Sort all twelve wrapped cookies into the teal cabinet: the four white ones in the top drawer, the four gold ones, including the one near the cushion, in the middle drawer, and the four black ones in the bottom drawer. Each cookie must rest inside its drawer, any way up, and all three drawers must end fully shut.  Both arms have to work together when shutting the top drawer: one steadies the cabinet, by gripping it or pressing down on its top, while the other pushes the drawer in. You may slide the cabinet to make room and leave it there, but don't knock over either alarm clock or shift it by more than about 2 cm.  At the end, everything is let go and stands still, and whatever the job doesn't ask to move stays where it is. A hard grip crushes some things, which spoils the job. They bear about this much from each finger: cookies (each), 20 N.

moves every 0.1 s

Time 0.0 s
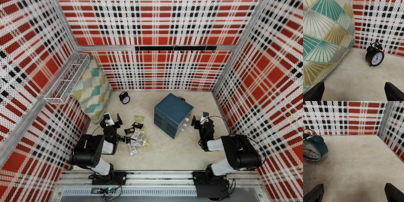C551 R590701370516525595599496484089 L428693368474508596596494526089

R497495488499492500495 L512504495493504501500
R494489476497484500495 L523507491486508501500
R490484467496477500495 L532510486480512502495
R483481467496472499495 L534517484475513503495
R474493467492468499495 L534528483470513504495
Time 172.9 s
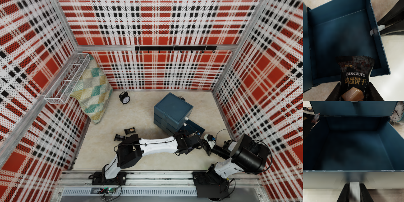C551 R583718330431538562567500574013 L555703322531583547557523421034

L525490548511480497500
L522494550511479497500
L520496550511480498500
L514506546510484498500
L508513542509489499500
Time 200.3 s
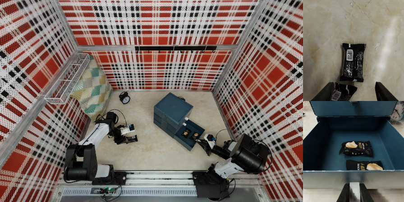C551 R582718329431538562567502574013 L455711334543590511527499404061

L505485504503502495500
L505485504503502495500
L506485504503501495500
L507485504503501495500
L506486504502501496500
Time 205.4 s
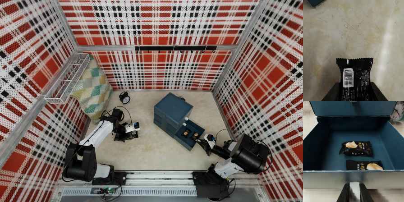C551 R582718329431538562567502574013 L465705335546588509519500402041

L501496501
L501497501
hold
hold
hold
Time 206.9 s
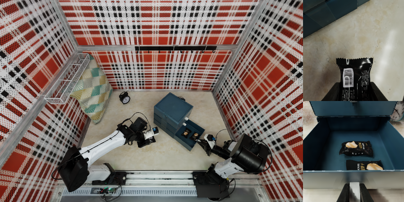C551 R582718329431538562567502574013 L495701324544588518531504405041

L540502507504482500500
L543498508506482499500
L545495509507482498500
L545494509507482498500
L544495508507482498500
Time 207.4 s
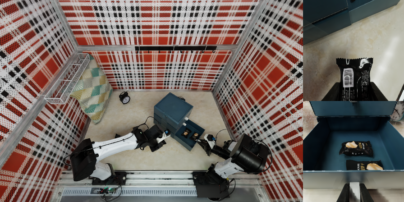C551 R582718329431538562567502574013 L512701320539588526543507410041

L544496508507483498500
L544497506507483498500
L543497506506483498500
L543498506506483499500
L541499506506484500500
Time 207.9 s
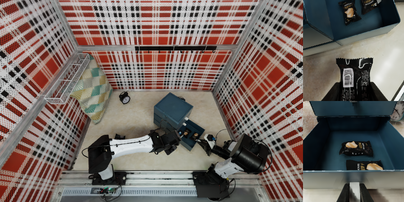C551 R582718329431538562567502574013 L532698317537586535555510417041

L539501506506484501500
L537504513506484502500
L535506520506483502500
L533508525506484503500
L529510531506485503500
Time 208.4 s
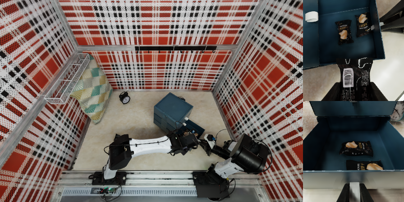C551 R582718329431538562567502574013 L550697319533584543566512426041

L526511536506485504500
L523512539506486504500
L520516543505486505500
L516521546505486506500
L513523545504486506500
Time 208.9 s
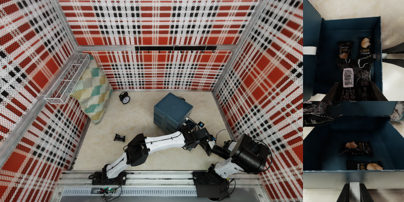C551 R582718329431538562567502574013 L565698331527582550576513436041

L501535535501489509500
L490541525497492511500
L483544518496494512500
L485540516495496510500
L489532513497497507500
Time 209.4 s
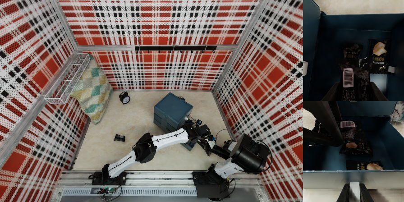C551 R582718329431538562567502574013 L564708338517586548579517441041

L492528511498497505500
L494525510499498504500
L494526509499498504500
L494527510499498505500
L493529511499498505500
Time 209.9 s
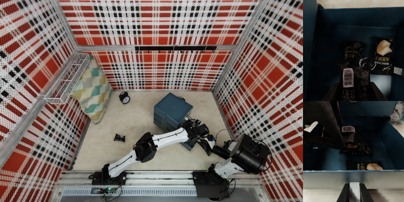C551 R582718329431538562567502574013 L563711338515588545579517441041

L493529511500498504500
L493527511501498503500
L494525510501498503500
L495521510501499503500
L498515510502499501516
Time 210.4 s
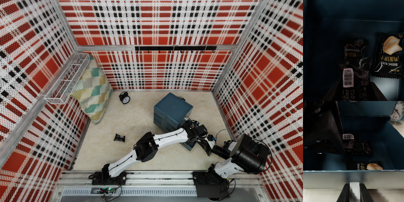C551 R582718329431538562567502574013 L562715339513589544579517441044

L497515510502499502516
L496515510502499502510
L495515509502499503500
L495515509502498503500
L495515509501498503500
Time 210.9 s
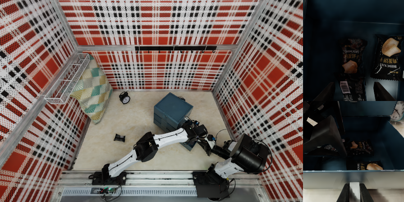C551 R582718329431538562567502574013 L563715339514588544579517441056

L495514508501499503500
L495513507501499503500
L496510504
L499505501
hold
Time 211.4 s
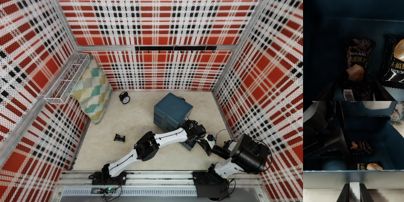C551 R582718329431538562567502574013 L561719341511589545580519443056

hold
L501498499
L501498499
L501498498
L501498499
L501498499
hold
L501498499
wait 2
L503480498503501497500
L506462495507501495500
L506447487510502493500
L507434479511504491500
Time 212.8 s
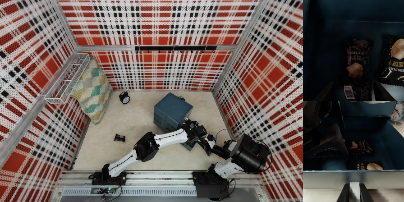C551 R582718329431538562567502574013 L561716340512587549579522442056

L497438471508507492500
L487450469504509494500
L476467470501509498500
L473478471499510499500
L472482471498511499500
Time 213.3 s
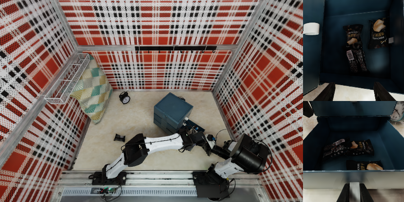C551 R582718329431538562567502574013 L553704327517585550572524435056

L473483470497512499500
L472482474496513498500
L469483479495514497500
L465486484495514498500
L463488492495513498500
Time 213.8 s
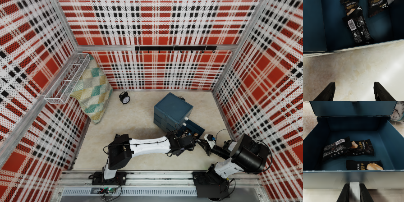C551 R582718329431538562567502574013 L537703318520588542560523423056

L463490502495513498500
L462493506495512499500
L462494507496513499500
L462495504496514499500
L463495504496515499500
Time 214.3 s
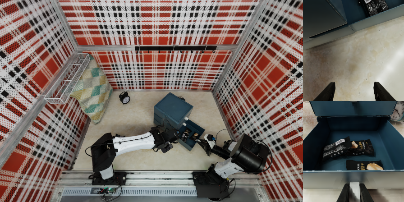C551 R582718329431538562567502574013 L519703322521591535549521416056

L462494504495515499500
L463495504495515499500
L462496503495516499500
L461498502495516500500
L459499500495516501500
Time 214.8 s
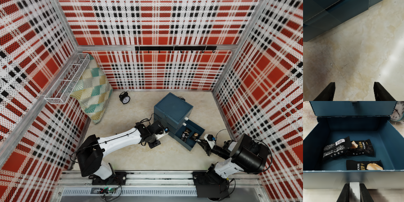C551 R582718329431538562567502574013 L504703327522593529539518410056

L459500499495516501500
L458501498494517501500
L458501497494517501500
L459501496494517501500
L459501495494518501505
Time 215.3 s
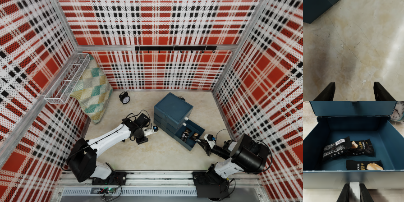C551 R582718329431538562567502574013 L484704332521596521525515404057

L459501495493518501505
L460501495493518500500
L460502494493518500500
L461502493494518500500
L462502494494518500500
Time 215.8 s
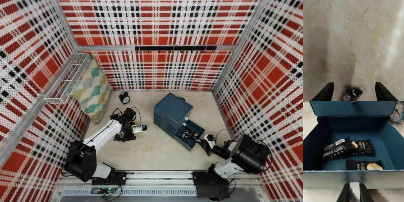C551 R582718329431538562567502574013 L467705336519597515513512402061

L463502494493518500500
L463502495493518500500
L465500498493517499500
L480497497495514497500
L484496497496513497500
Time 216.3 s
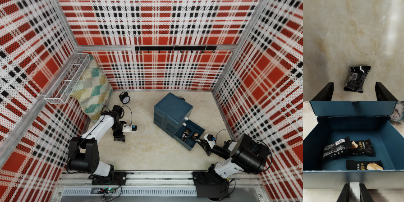C551 R582718329431538562567502574013 L449707339514599506496506400061

L487497495496512496500
L485497496496510497500
L485497497496508497500
L490496496496507497500
L492496495496506497500
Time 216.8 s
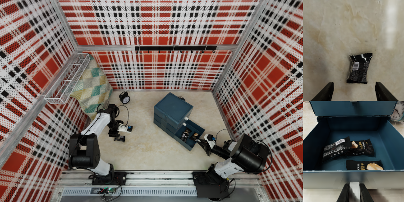C551 R582718329431538562567502574013 L443708340514599503487504401061

L494496495496505497500
L495496494496504497500
L497496494497503497500
L497496494497502497500
L496496494497502497500
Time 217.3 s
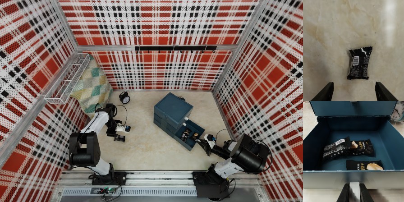C551 R582718329431538562567502574013 L439708341514599501482503402061

L496496494497502497500
L499496494497501497500
L501496493497501497500
L503496493497500497500
L503496494497500497500
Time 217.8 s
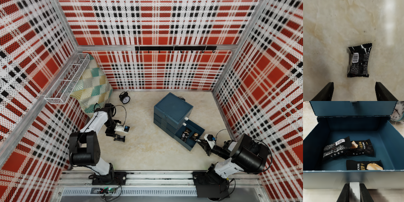C551 R582718329431538562567502574013 L438708341514599501481503402061

L503496494497499497500
L503496494497499497500
L503496494497499497500
L503497495498500497500
L504498497
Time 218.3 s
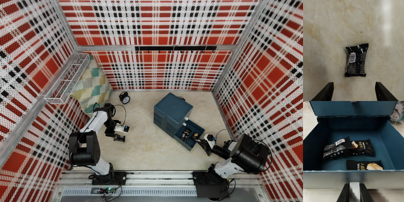C551 R582718329431538562567502574013 L438707340515599498481501402061

L503499499
L502500500
hold
hold
hold
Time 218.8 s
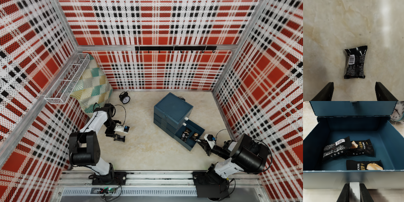C551 R582718329431538562567502574013 L439707339516599497481501402061

hold
L501515499500501501500
L502530498500503501500
L503540496500504501500
L502542497500503501500
L501538502502502501500
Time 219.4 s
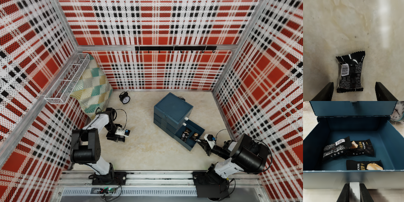C551 R582718329431538562567502574013 L439716337517598495480498402061

L500530506503502501500
L501524505503502501500
L501516504503501501495
L501510502502501501495
L501507500501501501495
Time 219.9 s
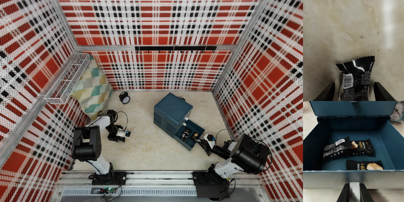C551 R582718329431538562567502574013 L439723339517599498479501402056

L501506499500501501495
L501506497499501501495
L501506497499501501495
L501506496499501501495
L500504497499501501495
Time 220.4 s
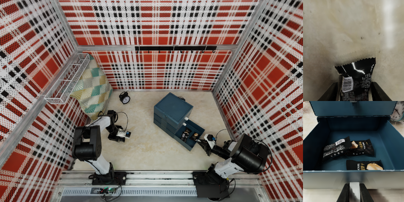C551 R582718329431538562567502574013 L439724338517599497478501402048

L500502499500500501495
L499500500500500501495
L499500500500500501495
L499500499500500501495
L499500500500500501495
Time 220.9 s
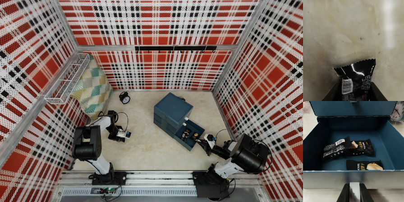C551 R582718329431538562567502574013 L439724338516599498478501402040

L499500500500500500495
L499500500500500500495
L499500500500500500495
L500500499500500500508
L500481499
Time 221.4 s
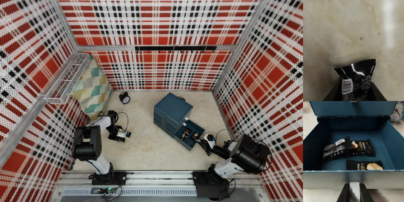C551 R582718329431538562567503574013 L439724338516599497478501402039

L500462499
L506442498
L512428498
L512443494
L509465487496498499500
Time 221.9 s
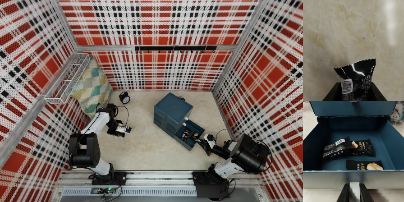C551 R582718329431538562567503574013 L442706340515599501476505403040

L504485486494497499500
L503491490496498499500
L502491497
L501492500
L501492501
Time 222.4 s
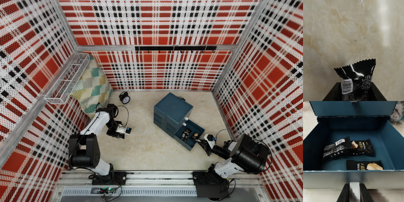C551 R582718329431538562567503574013 L442706337515599496477500403040

L501492502
L502492502
L502493502
L502496501
L501497500
